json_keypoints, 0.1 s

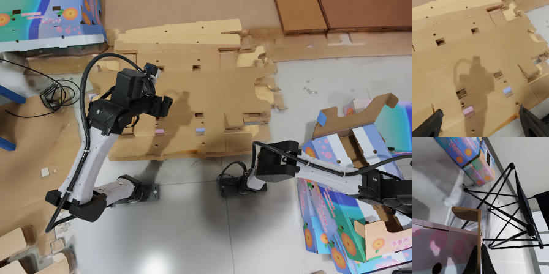R -169 -689 336, -34 -88 -32, -58 -7 81, 3. L 262 77 338, 59 -38 -71, -45 -89 9, 87. Camera -151 -29 1017, 36 -6 -93, -8 -100 3
{"right": {"points": [-127.9, -582.8, 374.8, -162.5, -688.0, 327.2, -175.7, -689.6, 345.8]}, "left": {"points": [190.7, 122.2, 424.0, 237.4, 29.5, 343.4, 285.8, 124.4, 333.3]}}

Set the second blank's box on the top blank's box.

{"right": {"points": [-121.4, -581.6, 367.1, -158.1, -686.4, 320.4, -169.2, -688.0, 336.9]}, "left": {"points": [201.9, 135.1, 424.1, 248.0, 46.8, 336.9, 295.8, 147.7, 331.7]}}
